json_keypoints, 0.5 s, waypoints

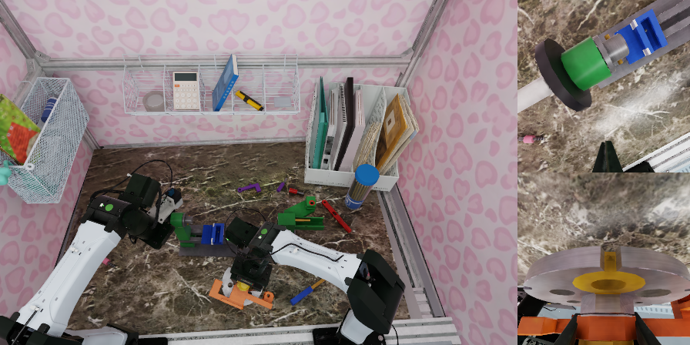R 141 -12 106, -23 33 -91, -37 -90 -24, 42. L 259 195 207, 22 -15 -96, -56 -83 0, 0. Camera -88 -45 979, 57 -3 -82, -5 -100 0
{"right": {"points": [168.8, -52.4, 216.0, 153.0, 15.7, 113.6, 129.8, -40.1, 99.0]}, "left": {"points": [232.8, 212.0, 323.2, 253.7, 186.3, 207.4, 265.0, 202.8, 207.5]}}

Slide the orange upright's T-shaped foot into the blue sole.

{"right": {"points": [168.1, -49.4, 245.7, 163.6, 13.6, 143.2, 164.3, -4.3, 134.1]}, "left": {"points": [232.9, 212.0, 323.3, 253.9, 186.2, 207.6, 265.2, 202.7, 207.7]}}
